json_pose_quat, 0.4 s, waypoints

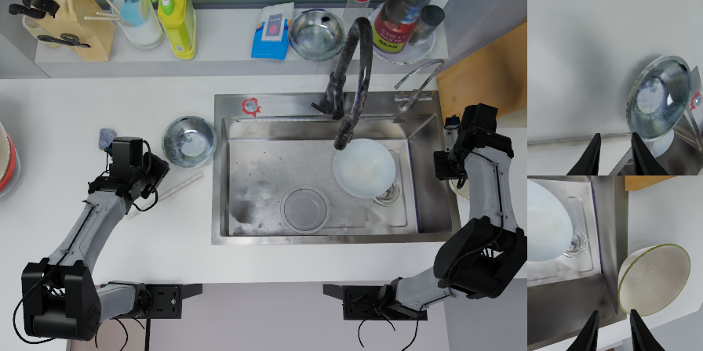R 323 -474 310, 2 -27 -96, -1 -96 27, 34. L 333 268 275, 42 -15 -89, 69 -59 43, 34. Camera 72 0 1239, 25 0 -97, 1 -100 0
{"right": {"position": [0.323, -0.474, 0.310], "rotation": [0.139, 0.990, -0.006, 0.009], "gripper": 0.034}, "left": {"position": [0.333, 0.268, 0.275], "rotation": [0.165, 0.876, 0.422, 0.163], "gripper": 0.034}}

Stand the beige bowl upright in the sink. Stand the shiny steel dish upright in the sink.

{"right": {"position": [0.316, -0.478, 0.309], "rotation": [0.150, 0.989, 0.000, -0.008]}, "left": {"position": [0.343, 0.264, 0.280], "rotation": [0.181, 0.867, 0.431, 0.173]}}
